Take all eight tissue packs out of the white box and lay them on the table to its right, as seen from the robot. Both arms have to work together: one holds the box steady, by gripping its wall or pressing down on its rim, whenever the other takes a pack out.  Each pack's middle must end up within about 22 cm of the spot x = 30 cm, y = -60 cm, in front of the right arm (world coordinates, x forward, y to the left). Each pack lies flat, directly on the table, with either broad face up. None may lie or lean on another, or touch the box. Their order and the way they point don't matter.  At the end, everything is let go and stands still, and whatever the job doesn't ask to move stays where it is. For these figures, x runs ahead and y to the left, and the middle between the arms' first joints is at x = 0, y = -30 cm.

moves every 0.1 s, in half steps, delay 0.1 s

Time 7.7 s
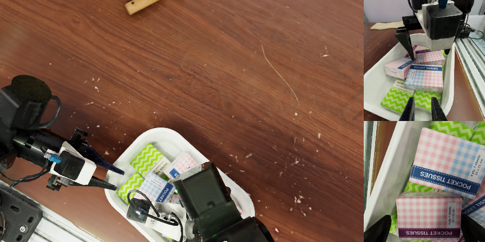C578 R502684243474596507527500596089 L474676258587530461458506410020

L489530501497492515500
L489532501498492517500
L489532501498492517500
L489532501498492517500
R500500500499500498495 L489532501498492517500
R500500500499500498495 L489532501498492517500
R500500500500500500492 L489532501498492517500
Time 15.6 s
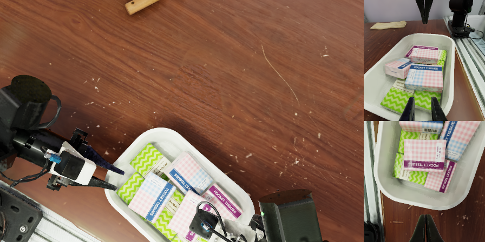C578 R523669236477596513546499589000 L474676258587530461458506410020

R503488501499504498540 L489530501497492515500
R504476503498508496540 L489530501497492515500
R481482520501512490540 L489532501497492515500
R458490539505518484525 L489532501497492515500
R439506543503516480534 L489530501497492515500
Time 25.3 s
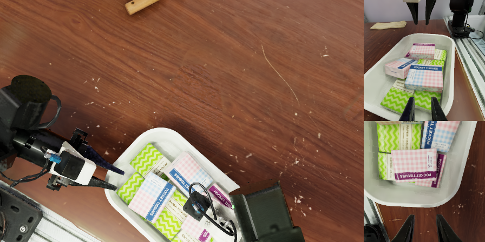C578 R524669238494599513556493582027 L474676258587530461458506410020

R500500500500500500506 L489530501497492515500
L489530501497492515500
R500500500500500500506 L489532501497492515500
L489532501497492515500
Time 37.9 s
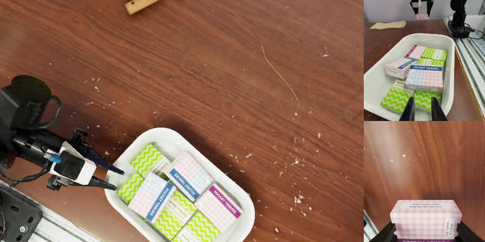C578 R580679214493600505565501576061 L474676258587530461458506410020

R553522489506498499500 L489530501497492515500
R554524491505498497500 L489530501497492515500
R557526487505502497500 L489530501497492515500
R554522491505500497500 L489530501497492515500
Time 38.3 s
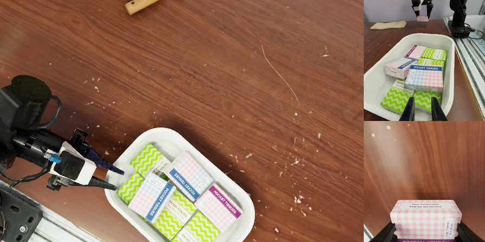C578 R588683210492600505567501574061 L474676258587530461458506410020

R545512498506498494500 L489532501497492515500
R529514502505498497500 L489532501497492515500
R519514506504500498500 L489530501497492515500
R510516506 L489528501499492514500
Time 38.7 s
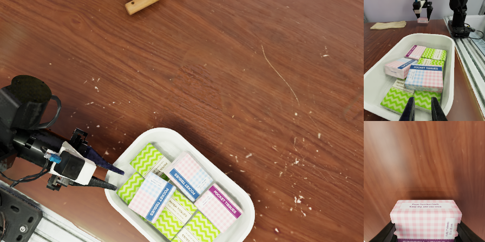C578 R594687207492600506568501573061 L474676258587530461458506410020

R504518503503502501500 L489530501499492514500
R500518500502504504500 L489532501497492515500
R496520497500504504500 L489532501498492517500
R496520497500504504500 L489530501497492515500
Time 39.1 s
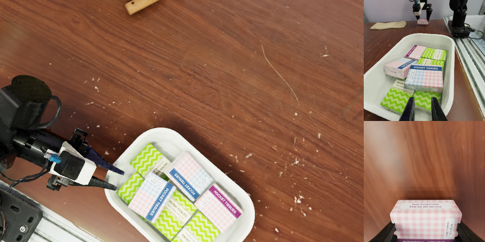C578 R595690207493600506569501573061 L474676258587530461458506410020

R495518498 L489530501499492514500
R497512499 L489532501497492515500
R498506501 L489530501497492515500
R498504501 L489530501497492515500
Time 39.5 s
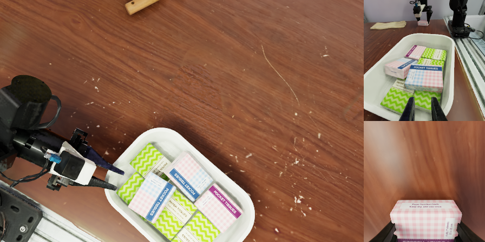C578 R595692207492600506569501572061 L474676258587530461458506410020

R496504500 L489530501499492514500
R496504500 L489530501497492515500
R496502500 L489530501497492515500
R496502500 L489532501497492515500
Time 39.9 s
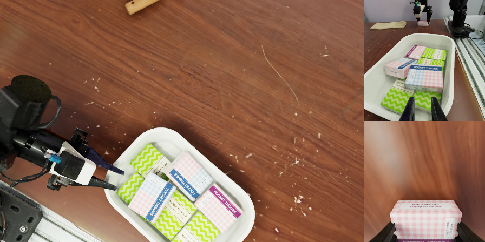C578 R595692207492600506569501572061 L474676258587530461458506410020

R496500502 L489532501497492515500
R496500502 L489530501497492515500
L489528501499492514500
L489530501499492514500
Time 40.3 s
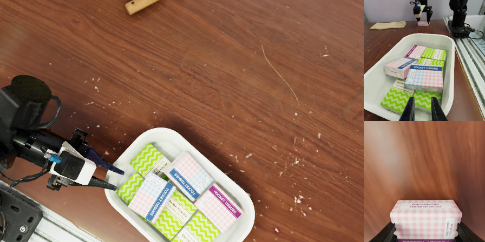C578 R595692207491599506570501572061 L474676258587530461458506410020

L489532501497492515500
L489532501497492515500
L489530501497492515500
R499500498499500503527 L489530501499492514500
R499500498499500503527 L489530501499492514500
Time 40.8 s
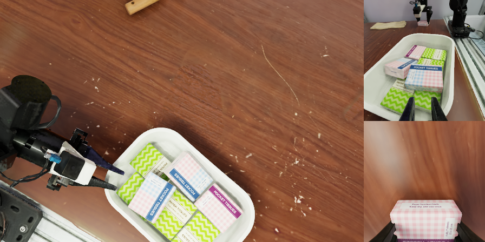C578 R595692207491599507570501572061 L474676258587530461458506410020

R497500499498500501517 L489530501497492515500
L489530501497492515500
L489530501497492515500
L489530501497492515500
R493480495497504504500 L489530501497492515500
R486464492495508507500 L489532501497492515500
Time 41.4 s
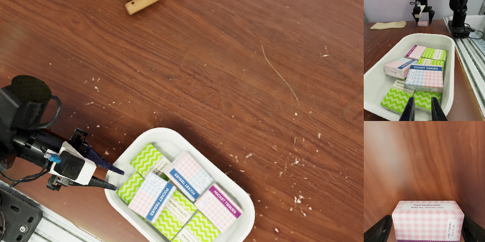C578 R594693207490599506570503571087 L474676258587530461458506410020

R483430498496522505500 L489530501497492515500
R484404509497536499500 L489530501497492515500
R461402524497544495500 L489530501499492514500
R435416536496548497500 L489530501497492515500
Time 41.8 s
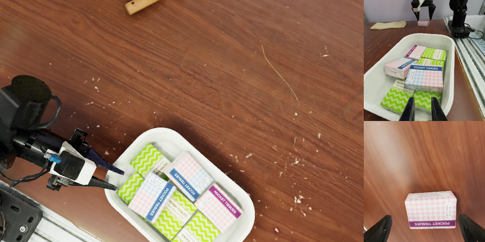C578 R592683207490599506577504563087 L474676258587530461458506410020

R413448536496546500495 L489530501497492515500
R413472532495548503495 L489530501497492515500
R416486530496546502500 L489530501497492515500
R417496527495546503500 L489530501497492515500
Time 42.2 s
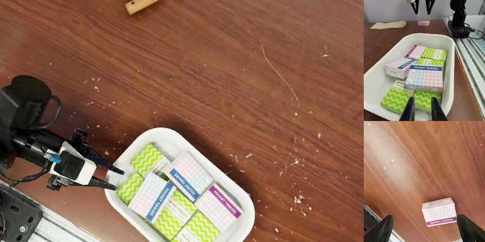C578 R580674214493599507587503549083 L474676258587530461458506410020

R419498531496546500500 L489530501497492515500
R423498533497546499500 L489532501497492515500
R452498522498538496500 L489532501497492515500
R455498522498538496500 L489530501497492515500
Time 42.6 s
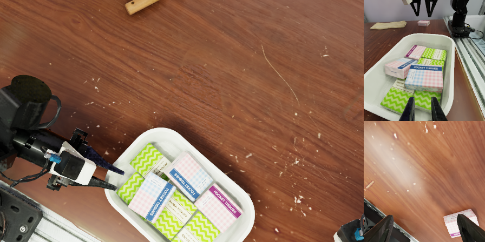C578 R565674219491599506593506536083 L474676258587530461458506410020

R449498528500538496500 L489528501499492514500
R431498536500536496500 L489530501499492514500
R455496529502530495500 L489532501497492515500
R459496534503538494494 L489532501498492517500
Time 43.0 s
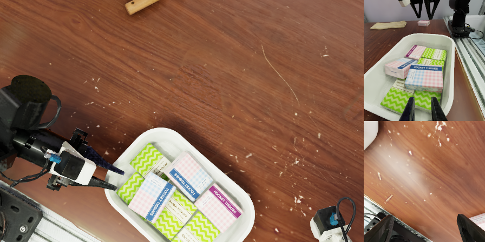C578 R554674222492600503597507525083 L474676258587530461458506410020

R454494541506542494494 L489530501497492515500
R435494552506542494500 L489530501499492514500
R456492549509536495500 L489532501497492515500
R456488556511540494500 L489530501497492515500
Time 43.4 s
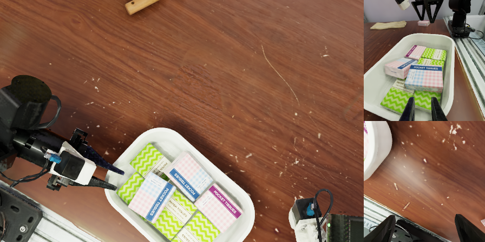C578 R544675225493600501599507511077 L474676258587530461458506410020

R448488558511540494500 L489530501497492515500
R430486564511540496500 L489530501499492514500
R450488555511534496500 L489530501497492515500
R450488555512534498500 L489532501497492515500
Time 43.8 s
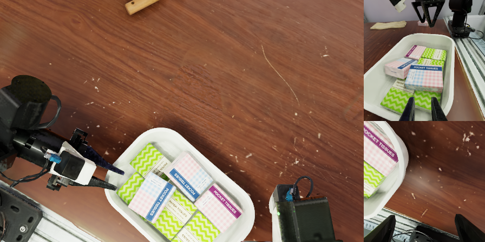C578 R535674229494600500600506496077 L474676258587530461458506410020

R442488557511532496500 L489532501497492515500
R424488562510532497500 L489530501497492515500
R417488564510534497494 L489528501499492514500
R418488563511536499494 L489530501499492514500
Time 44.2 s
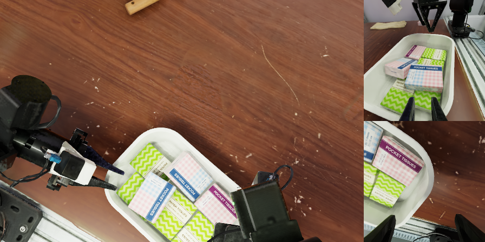C578 R524674234495600499599504483076 L474676258587530461458506410020

R419488560511536499500 L489530501497492515500
R418490559510536497500 L489532501498492517500
R416490560510536497500 L489530501497492515500
R419492556507534496500 L489532501497492515500
